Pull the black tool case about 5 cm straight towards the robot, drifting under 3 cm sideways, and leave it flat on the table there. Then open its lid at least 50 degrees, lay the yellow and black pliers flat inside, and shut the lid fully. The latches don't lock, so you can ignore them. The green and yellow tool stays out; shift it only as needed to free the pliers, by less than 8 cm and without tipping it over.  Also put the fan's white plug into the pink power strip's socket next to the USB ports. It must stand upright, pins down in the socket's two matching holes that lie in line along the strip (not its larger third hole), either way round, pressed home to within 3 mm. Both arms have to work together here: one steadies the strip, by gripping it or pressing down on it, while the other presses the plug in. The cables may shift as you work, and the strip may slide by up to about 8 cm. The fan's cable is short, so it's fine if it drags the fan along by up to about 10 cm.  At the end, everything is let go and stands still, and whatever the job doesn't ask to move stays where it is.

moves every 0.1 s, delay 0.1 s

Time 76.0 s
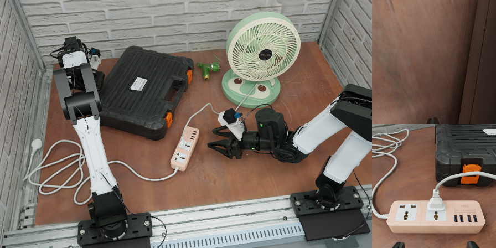C551 R518727418410532530532501595047 L417743491504589545599502487000

R497494502 L559499483494508489500
R497493502 L561501481494508488500
R497494502 L563504479493508488500
R497494502 L564507478492509488500
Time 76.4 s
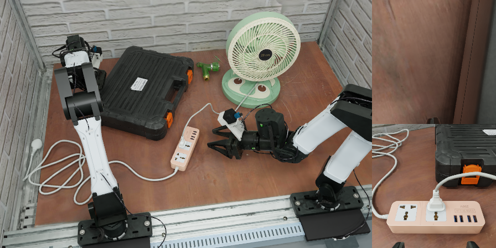C551 R518727418410532530531501595047 L419741491502588548599505487000

R498494502 L565509477491509487500
R498495503 L562510478490509487500
R498495503 L560512478490509487500
R498495502 L558512479490509486500
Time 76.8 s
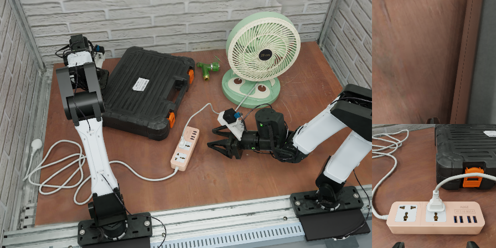C551 R518727418410532530531501595047 L421739491501587549599506488000

R497495501 L558513479490509486500
R497495501 L531509488493506491500
R498495502 L505505498497502496500
R498495503 L492501501497502496500
R498495502 L480499503497502496500
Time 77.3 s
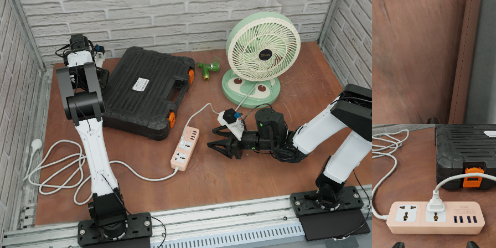C551 R518727418410532530531500595047 L422739491502588548599505488000

R497495502 L473486499497502497500
R498495502 L468473491498502498500
R498495502 L472461483498502498500
R498495502 L480455479498503498500
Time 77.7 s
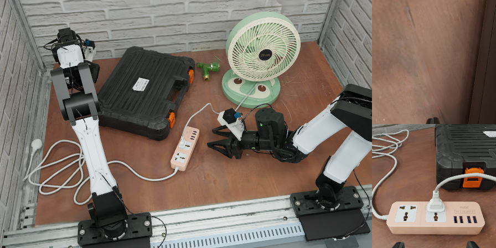C551 R518727418410532530531500595047 L413734492502588547599503489000

R498495502 L492468482498504498500
R498495502 L500479487498504498500
R497495501 L505488491499504498500
R497495501 L505488495501504499500
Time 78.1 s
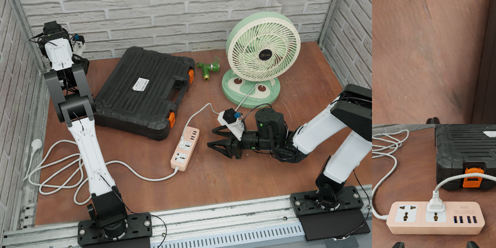C551 R518727418410532530531500595047 L408727488504590544599502488000

R498495501 L504488498502503500500
R499496502 L503487499503503500500
R499496502 L503487499503502500500
R499496501 L503488499503502500500
R498496501 L503487499503502500500
R498497501 L502487499503502500500
R499496501 L502487499503502500500
R499497501 L503487499503502500500
R499497501 L503487499503502500500
R499497501 L503488499503502500500
R499497501 L502487499503502500500
R499497501 L503487499503502500500
R499497501 L503488499503502500500
R499497501 L503488499503502500500
R499497501 L503488499503502500500
R499497501 L502487499503502500500
R499497501 L502487499503502500500
R498497501 L502488499503502500500
R499497501 L502488499502502500500
R499497501 L502488499502502500500
R499497500 L502488499
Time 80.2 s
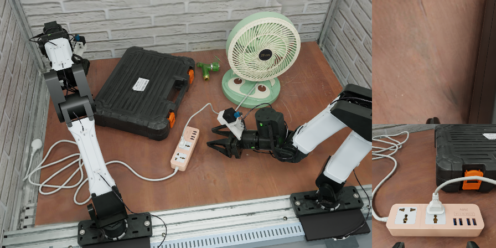C551 R517726418410531530531500595047 L409727488505590543599501487000

R499497500 L502487500503502500500
R499498500 L501487500503502500500
R499498501 L501487501503501500500
R499497501 L500488500
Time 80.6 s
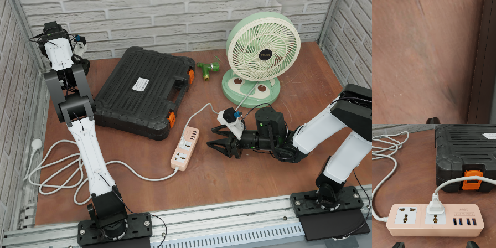C551 R517726418410531530531500595047 L409727487506590543599500486000

R499498501 L500488500
R499498501 L500488500503501501540
R499498501 L500488500503500501540
R499498501 L500489500503501501540
R499498502 L500490500502500501540
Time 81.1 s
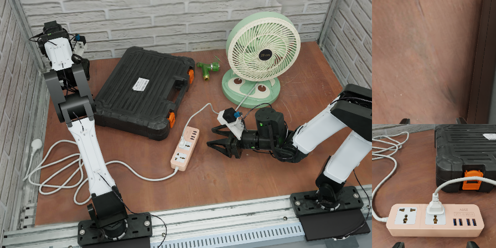C551 R517726418410531530531500595047 L409726487506590544599501486043

R500498502 L500492500502500500540
R500498501 L500493500502500500523
L500493500502500500507
L500493500
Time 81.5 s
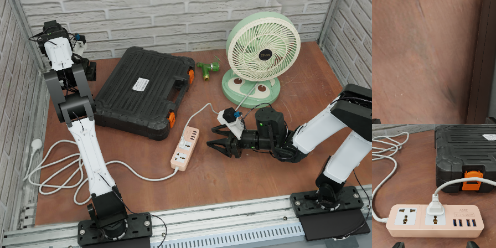C551 R517726418410531530531500595047 L409726487506590544599501486088

L500493500
L500493500
L500493500
L500495500
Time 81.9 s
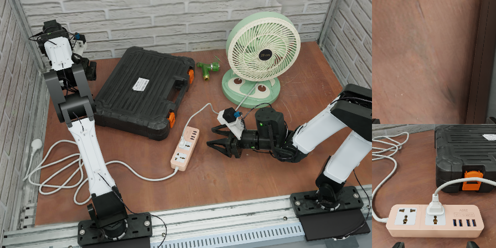C551 R517726418410531530531500595047 L409725487506589545599501485089

hold
hold
hold
hold
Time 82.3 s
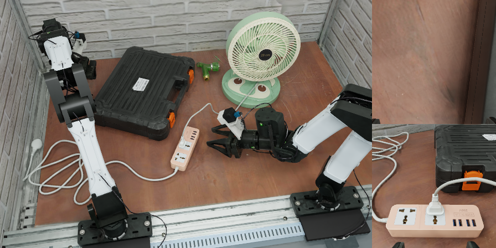C551 R517726418410531530532500595047 L409724487506589545599501485089

hold
hold
hold
hold
